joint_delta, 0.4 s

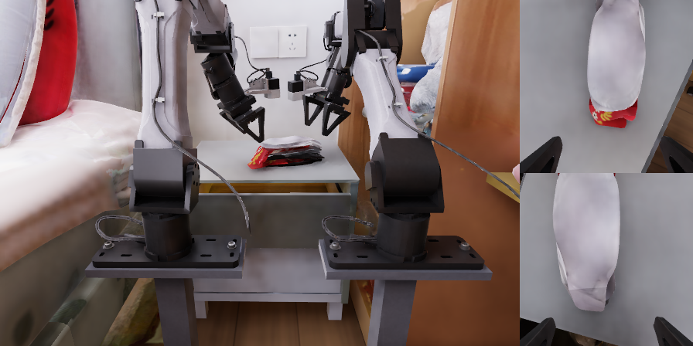R joints 0 144 142 -91 -19 -113, 468 -100 88, -6 34 -94, 93 36 7, 92. L joints -5 105 78 -47 23 56, 389 65 91, 20 -40 -89, -90 -44 -1, 92. Camera -416 13 285, 94 4 -35, 4 -100 -2

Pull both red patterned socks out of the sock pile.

R504516521446498485500 L494507497501521511500
